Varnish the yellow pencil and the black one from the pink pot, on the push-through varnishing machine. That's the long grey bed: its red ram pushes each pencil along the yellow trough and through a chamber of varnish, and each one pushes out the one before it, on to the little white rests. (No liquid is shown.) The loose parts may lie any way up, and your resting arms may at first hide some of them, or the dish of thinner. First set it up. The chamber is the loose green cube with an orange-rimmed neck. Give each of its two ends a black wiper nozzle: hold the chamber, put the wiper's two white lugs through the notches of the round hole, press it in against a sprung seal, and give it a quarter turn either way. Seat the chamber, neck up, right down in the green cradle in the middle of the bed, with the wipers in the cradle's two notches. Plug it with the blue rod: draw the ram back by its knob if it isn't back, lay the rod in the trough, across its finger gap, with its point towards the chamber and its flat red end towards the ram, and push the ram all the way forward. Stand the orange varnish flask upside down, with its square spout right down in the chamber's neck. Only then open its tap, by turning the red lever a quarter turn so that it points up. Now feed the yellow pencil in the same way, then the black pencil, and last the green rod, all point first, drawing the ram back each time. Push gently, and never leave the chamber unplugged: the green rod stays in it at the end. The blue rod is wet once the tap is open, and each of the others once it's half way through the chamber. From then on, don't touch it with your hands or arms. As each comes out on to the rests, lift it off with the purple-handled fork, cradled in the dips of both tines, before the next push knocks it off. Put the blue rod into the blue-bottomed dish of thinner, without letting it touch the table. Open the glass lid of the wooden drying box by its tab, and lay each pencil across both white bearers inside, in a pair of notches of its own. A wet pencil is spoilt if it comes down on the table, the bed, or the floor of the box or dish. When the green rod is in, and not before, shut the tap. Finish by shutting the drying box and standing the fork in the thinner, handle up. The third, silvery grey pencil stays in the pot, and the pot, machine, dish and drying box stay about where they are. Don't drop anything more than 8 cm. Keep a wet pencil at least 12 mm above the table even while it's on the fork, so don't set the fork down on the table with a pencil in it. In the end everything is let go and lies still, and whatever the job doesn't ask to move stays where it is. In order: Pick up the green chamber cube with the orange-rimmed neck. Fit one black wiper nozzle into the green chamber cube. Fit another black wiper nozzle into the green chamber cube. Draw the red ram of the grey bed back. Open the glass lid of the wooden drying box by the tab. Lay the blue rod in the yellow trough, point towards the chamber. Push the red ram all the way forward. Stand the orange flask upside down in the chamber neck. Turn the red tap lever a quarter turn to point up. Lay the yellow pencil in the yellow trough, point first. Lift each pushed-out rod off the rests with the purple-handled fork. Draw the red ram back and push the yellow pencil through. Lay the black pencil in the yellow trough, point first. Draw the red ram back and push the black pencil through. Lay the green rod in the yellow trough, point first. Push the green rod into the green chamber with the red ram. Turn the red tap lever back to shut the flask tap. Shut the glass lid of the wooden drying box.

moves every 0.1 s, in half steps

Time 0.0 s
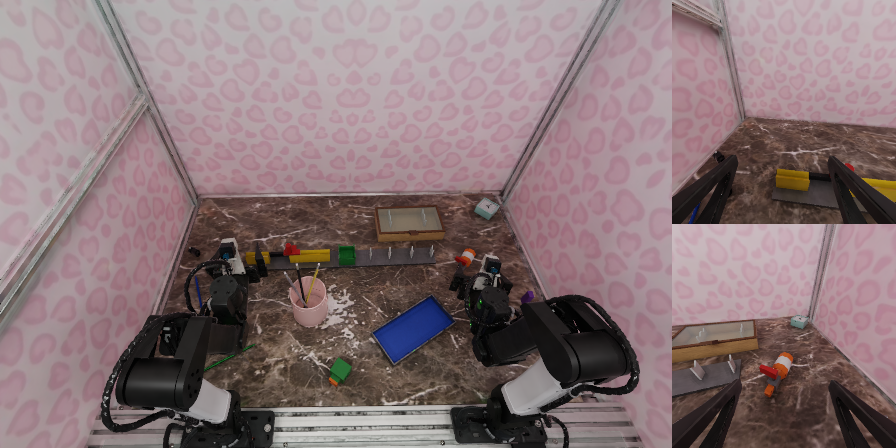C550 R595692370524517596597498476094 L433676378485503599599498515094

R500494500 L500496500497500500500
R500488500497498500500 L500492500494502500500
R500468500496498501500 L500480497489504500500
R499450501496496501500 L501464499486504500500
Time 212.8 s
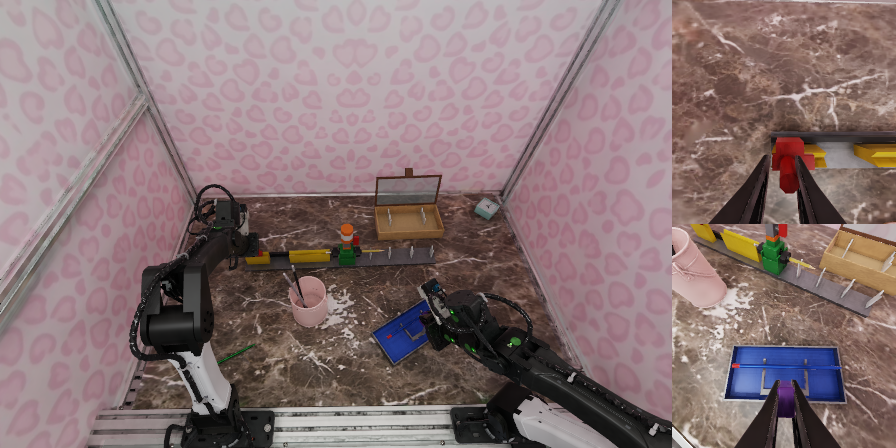C550 R552692336463572558585501553014 L431701395499586551600499505029

L496510490
L496510490
R500506500 L492510489494498503500
R499510501 L489510489494496503500
R496518501 L480510486494496506500
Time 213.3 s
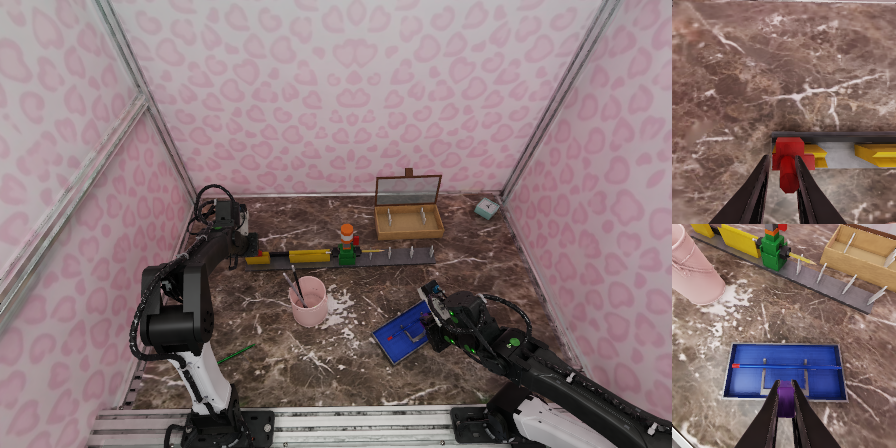C550 R552694335463573557585501553014 L431701395498586551600499505029

R492522503 L472508486494494506500
R487522507499500501490 L467506484496494507500
R482518510496500499490 L465506484496492507500
R479504518486500492490 L462506484494492508500
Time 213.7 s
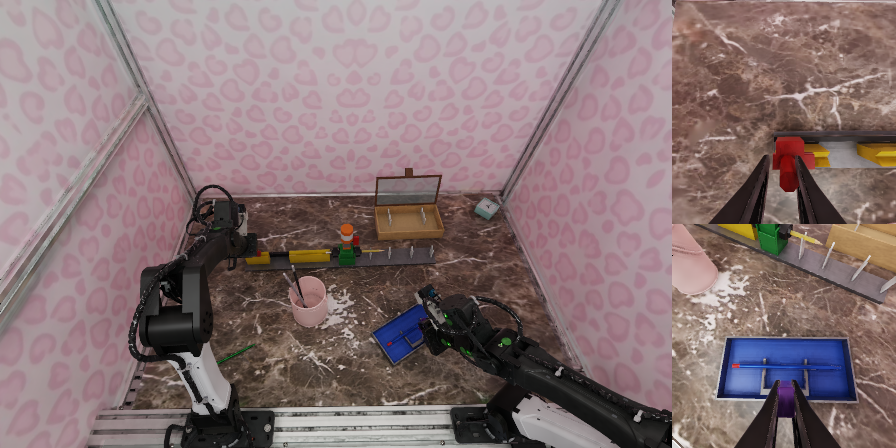C550 R552700334465576555585502553014 L430701394498586551600499505028

R477492525479500487490 L462506484494490508500
R477484528469500483490 L460506486494490508500
R480482528462500479490 L460506486494490508500
R487490521458500475490 L460506486494490508500
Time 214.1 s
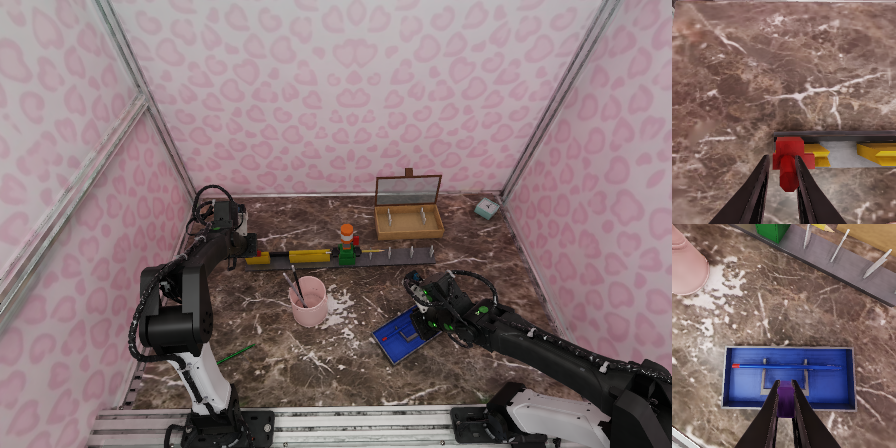C550 R547698340473587542585501552014 L430701394498586551600499505028

R489494517455500472490 L460506486494490508500
R493502510451498470490 L462506484494490508500
R496504507449498469490 L462506484494490508500
R499508504446498469490 L460506486494488508500
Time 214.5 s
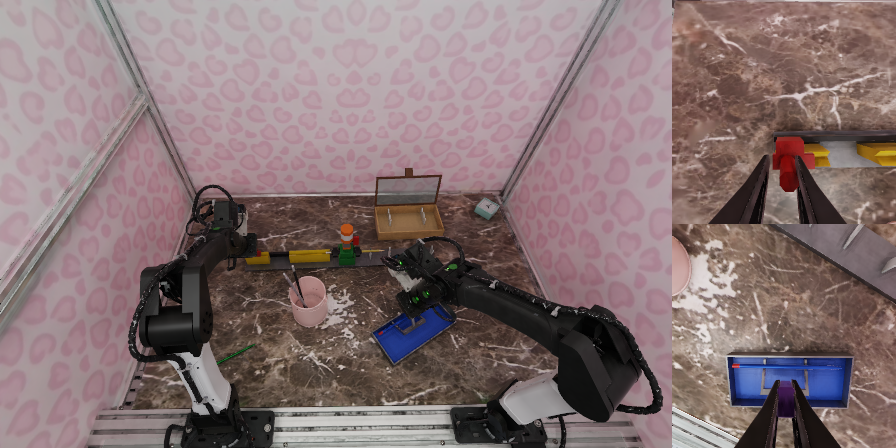C550 R543697347485596522586501551014 L430701394498586551600499505028

R503508500445498467490 L460506486494490508500
R506510494448498467490 L460506486494490508500
R507508490453496470490 L462506484494490508500
R510504484463496477490 L462506484494488508500
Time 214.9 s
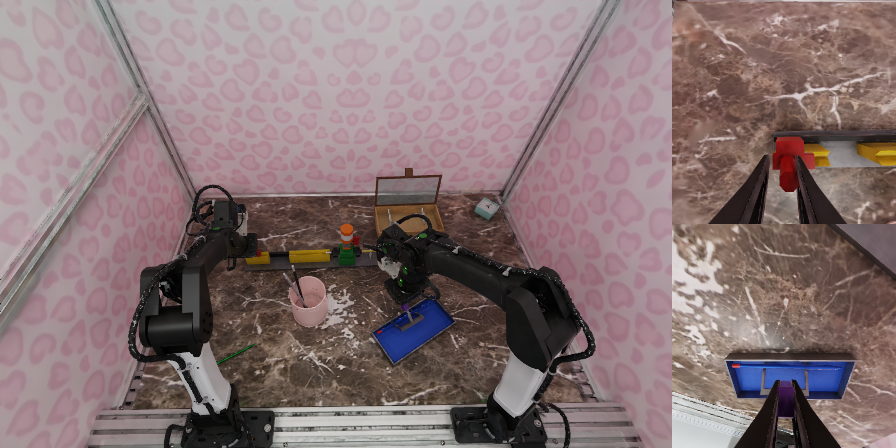C550 R540699351498600501586501551014 L430701394498586551600499504028

R514500480472496483490 L460506486494488508500
R516498479479498487490 L460506486494488508500
R516498479483498492490 L460506486494488508500
R514498480484496493490 L460506486494488508500
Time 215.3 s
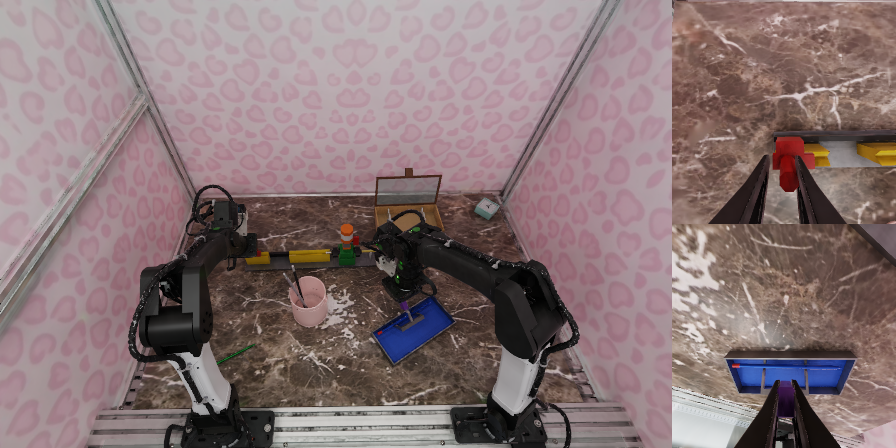C550 R540699351501600496586501551014 L430701394498586551600499504028

R513500482487496493490 L460506486494488508500
R513500484487496493490 L460506486494488508500
R511500486489496494490 L462506484494488508500
R510500484489496494490 L460506486494488508500
R511500486489496494490 L460506486494488508500
R510500484489496494490 L460506486494488508500
R510500484489496494490 L460506486494488508500
R510500484489496494490 L460506486494488508500
R511500486489496494490 L460506486494488508500
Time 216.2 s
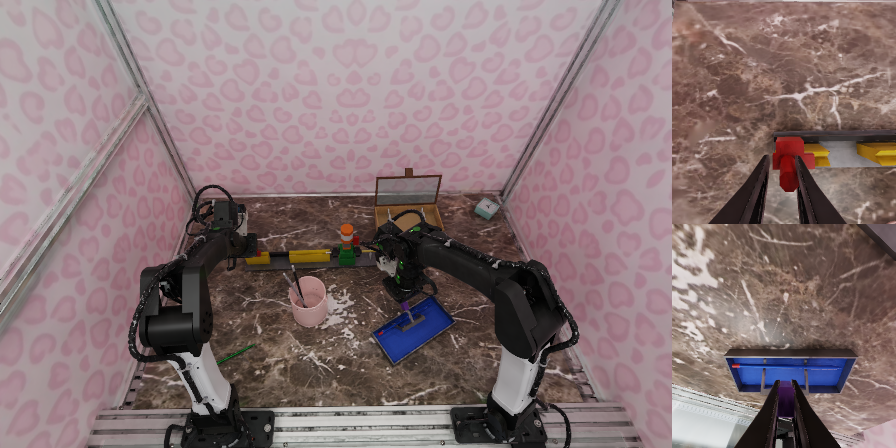C550 R541699350501600495586501551014 L430701394498586551600499504028

R511500486489496494490 L462506484494488508500
R510500487492496494490 L460506486494488508500
R508500489492498494490 L460506486494488508500
R506500489493498496490 L462506484494488508500
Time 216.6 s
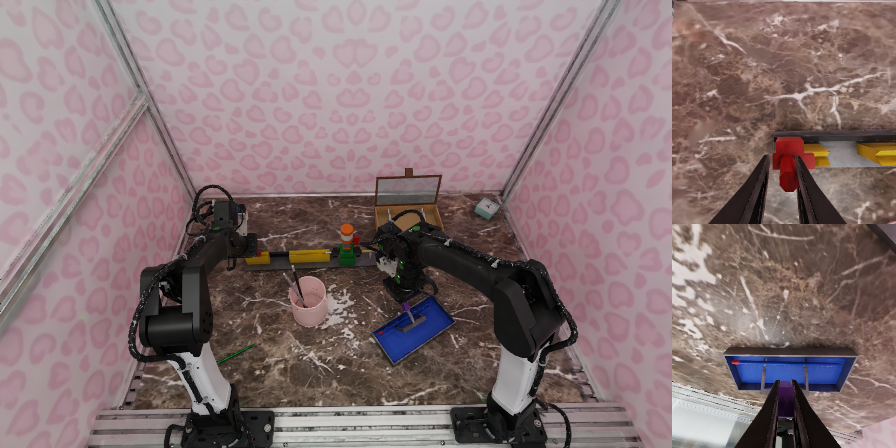C550 R541699350502600494586501551014 L430701394498586551600499504028

R507500490493498496490 L462506484494488508500
R507500490493498496490 L460506486494488508500
R507500490493498496490 L460506486494488508500
R507500490493498496490 L460506486494488508500
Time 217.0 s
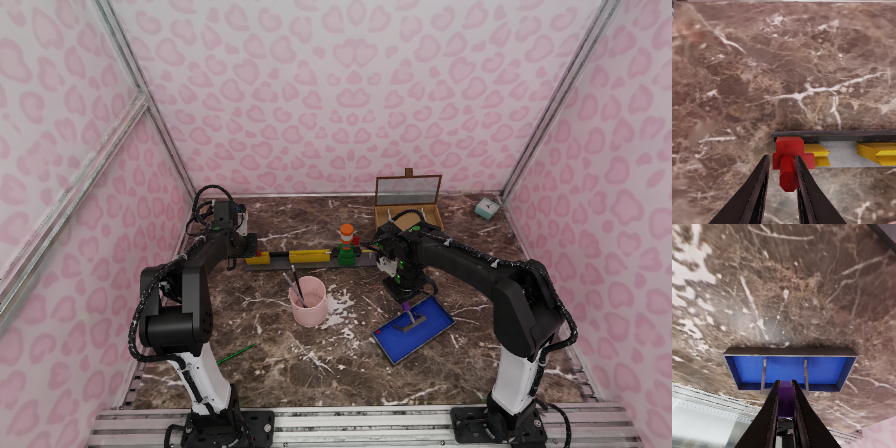C550 R541699350502600494586501551014 L430701394498586551600499504028

R507500490493498496490 L460506486494488508500
R507500490493498496490 L460506486494488508500
R507500490493498496490 L460506486494488508500
R506500492494498497490 L462506484494488508500
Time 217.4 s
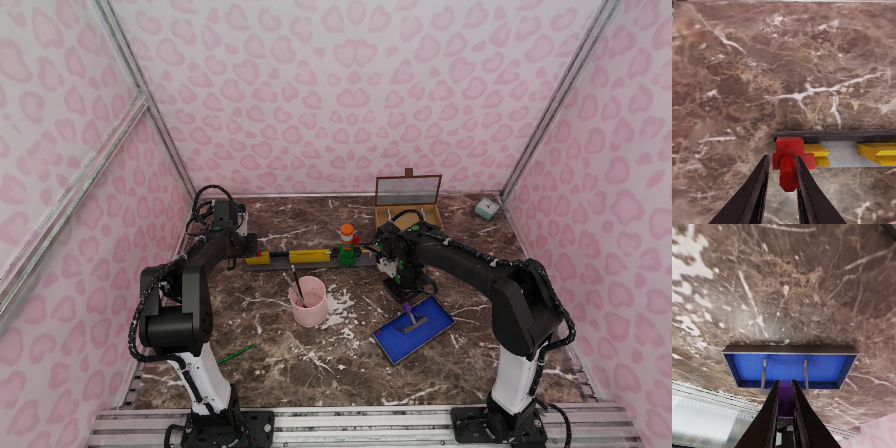C550 R541699349504600492586501551014 L430701394498586551600499504028

R503500494 L460506486494488508500
L460506486494488508500
L460506486494488508500
L460506486494488508500
R501492499 L469502483494490508500
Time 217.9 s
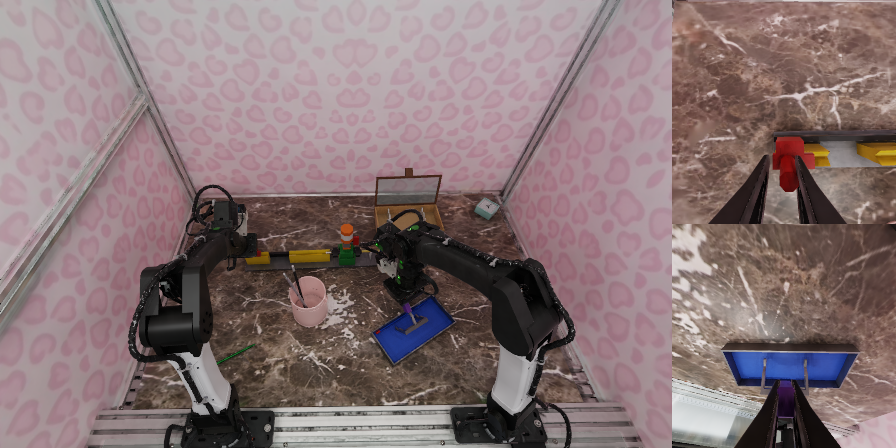C550 R542699349504599491586501552014 L430701394498586551600499504028

R503486497 L477500483493492507500
R503468494501500501490 L490488479494492506500
R504454493 L503476475496494504500
R507438499508500503490 L516458456492490503500
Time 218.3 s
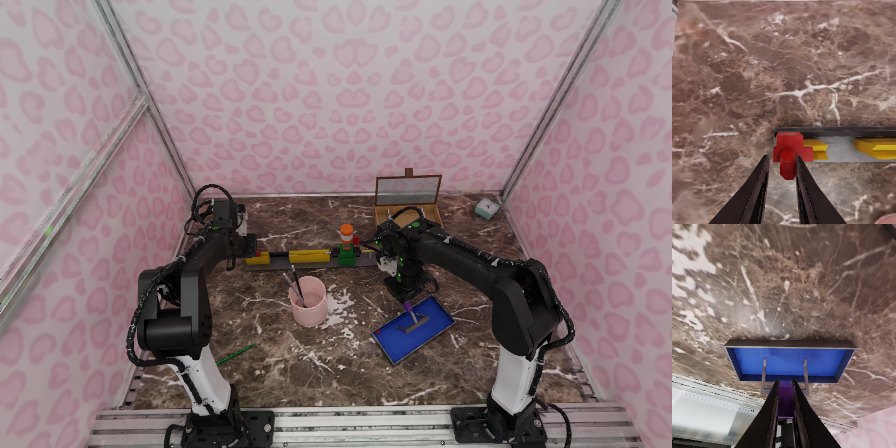C550 R542696349504599490586502552014 L430699392497586550600500505028

R508428503514500506490 L528446443490486501500
R513436544535508513490 L541444411480472503500
R514446585554516520490 L555446385473462504500
R523462633575530524490 L560450361472450508500
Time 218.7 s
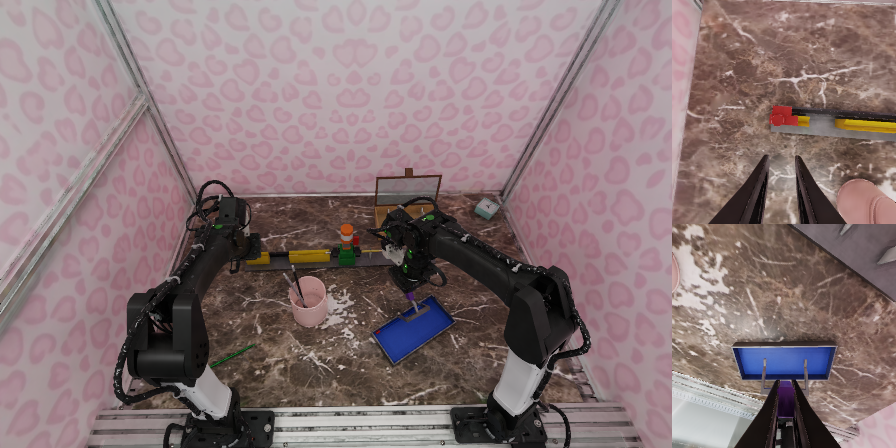C550 R543689354497600503588501548014 L437688380489588545599504515028

R528478664588540526490 L552448349475440517500
R532476677593550528490 L544444357489436528500
R532462685599554531490 L538440371501436535500
R535450665593552531490 L548444410523442540500
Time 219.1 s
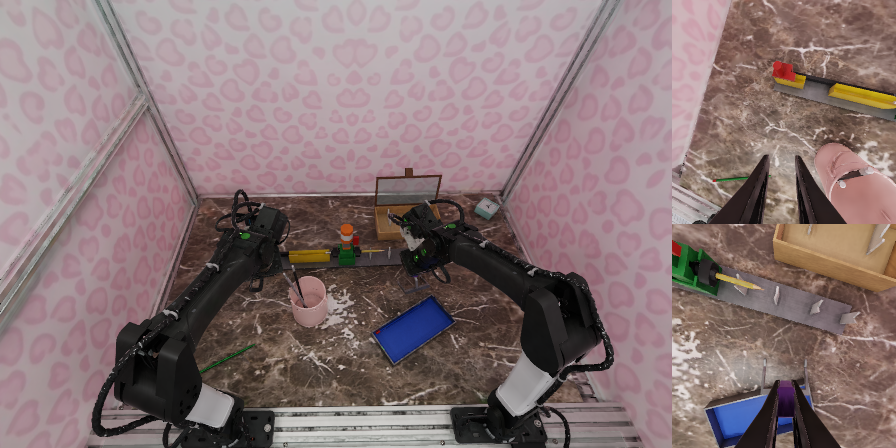C550 R551692374493593537596496527014 L449678361471588538592515536028

R538444646588548528490 L555448442540450542500
R532454612571538523490 L583472476552464538500
R527464586558530518490 L605496500559474534500
R514478562542520514490 L609526507552486530500
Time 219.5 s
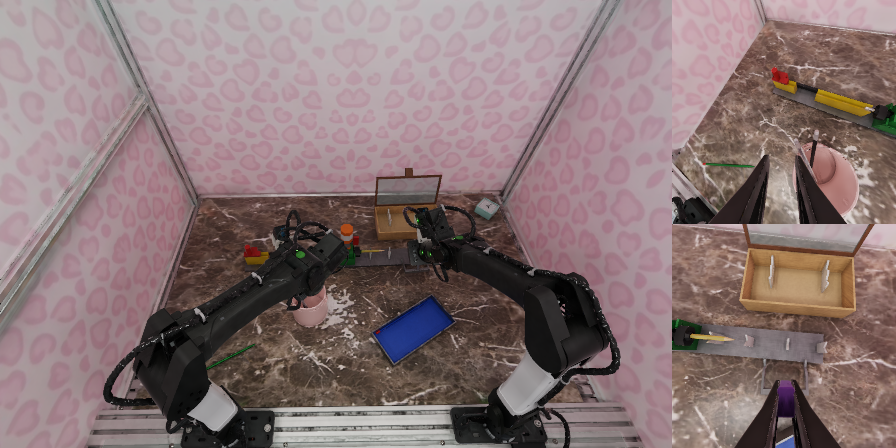C550 R557694386495581558599499511014 L466675356454571553585520548028

R507492550534514511490 L605538506544496524500
R501498541528512509490 L572528504533498518500
R501508535523510506490 L549516507524500513500
R501506530520508506490 L524504507517498508500
